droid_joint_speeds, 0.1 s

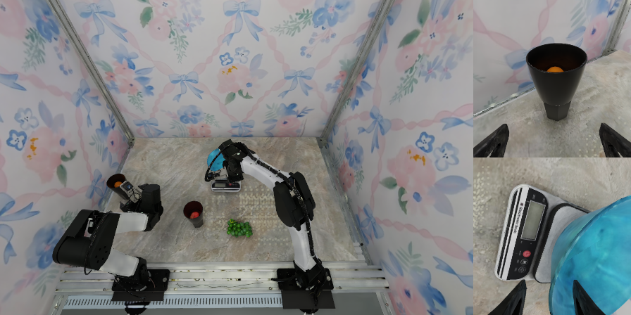R joints 35 120 99 -45 3 -75, 413 -22 95, 35 20 -92, 87 29 40, 48. L joints -8 87 20 33 -61 -29, 308 407 92, 53 80 -28, 83 -56 -1, 92. Camera -122 -48 885, 63 -1 -78, -1 -100 0

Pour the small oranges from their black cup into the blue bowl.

[0.01, 0.01, 0.07, -0.09, 0.04, 0.00, 0.46, 0.00, 0.00, 0.00, 0.00, 0.00, 0.00, 0.00]
